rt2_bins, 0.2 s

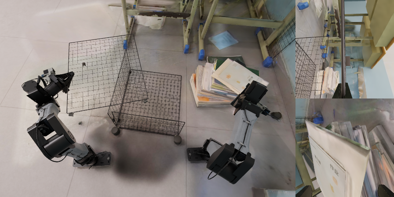R 253 -511 216, 56 -53 -64, -45 45 -77, 85. L 379 377 284, 75 -66 0, 1 1 100, 3. Camera -128 19 960, 46 -3 -89, -5 -100 0

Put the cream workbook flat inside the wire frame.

0 130 126 126 97 98 130 56 128 128 128 128 128 128 255
